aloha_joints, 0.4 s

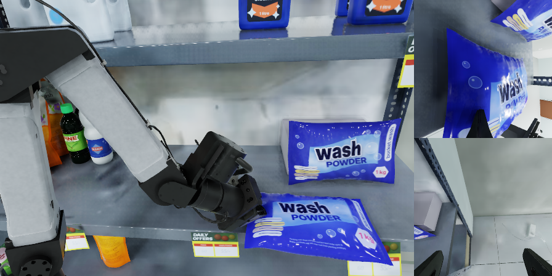R joints -65 92 95 -59 -49 -48, 271 -597 318, 84 -2 -54, -3 -100 -1, 92. L joints -62 98 32 27 -5 -70, 202 -37 47, 45 -65 -62, -2 -70 72, 0. Camera -242 -2 440, 88 14 -45, 13 -99 -6
[-1.079, 1.705, 0.565, 0.470, -0.093, -1.220, 0.00, -1.137, 1.606, 1.664, -1.036, -0.859, -0.833, 1.00]

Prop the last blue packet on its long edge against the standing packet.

[-1.224, 1.833, 0.636, 0.477, -0.180, -1.453, 0.00, -1.137, 1.606, 1.664, -1.036, -0.859, -0.833, 1.00]
